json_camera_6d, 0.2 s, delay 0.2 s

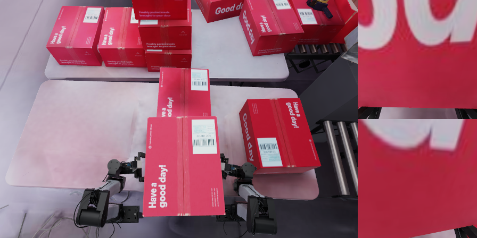R 150 235 1060, -98 -18 7, 19 -94 29, 95. L -128 237 1054, 100 -7 3, 8 94 -33, 95. Camera 1248, 1 -42 -91
{"right": {"position": [0.150, 0.235, 1.060], "rotation": [-0.016, -0.295, -0.955, 0.188, -0.939, 0.287], "gripper": 0.095}, "left": {"position": [-0.128, 0.237, 1.054], "rotation": [0.007, -0.335, -0.942, 0.076, 0.940, -0.334], "gripper": 0.095}}

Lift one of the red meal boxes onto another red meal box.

{"right": {"position": [0.149, 0.220, 1.032], "rotation": [-0.024, -0.117, -0.993, 0.171, -0.979, 0.111], "gripper": 0.095}, "left": {"position": [-0.125, 0.227, 1.030], "rotation": [-0.021, -0.139, -0.990, 0.071, 0.988, -0.140], "gripper": 0.095}}
